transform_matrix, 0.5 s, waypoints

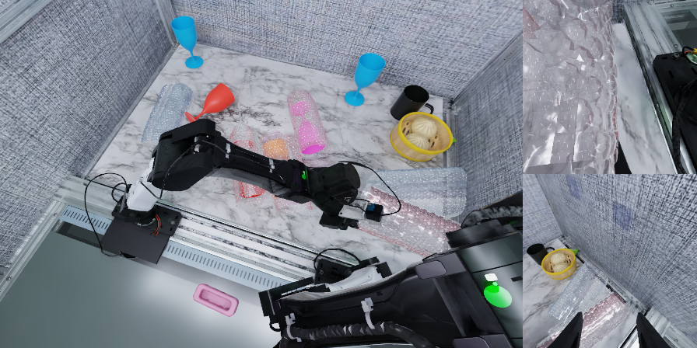R 107 -412 390, 62 -62 -48, -71 -70 0, 50. L 137 -267 71, -11 -78 -62, -99 16 -2, 1. Camera -91 -80 710, 41 13 -90, 30 -95 0
right matrix: 0.339 -0.709 0.618 0.107 -0.346 -0.705 -0.619 -0.412 0.875 -0.004 -0.485 0.390; gripper: 0.050
left matrix: -0.111 -0.987 -0.112 0.137 -0.612 0.157 -0.775 -0.267 0.783 -0.017 -0.622 0.071; gripper: 0.001

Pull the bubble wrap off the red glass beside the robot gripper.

right matrix: 0.315 -0.682 0.660 0.114 -0.294 -0.732 -0.615 -0.412 0.902 0.000 -0.431 0.404
left matrix: -0.103 -0.986 -0.129 0.126 -0.628 0.165 -0.760 -0.263 0.771 0.003 -0.637 0.048; gripper: 0.000
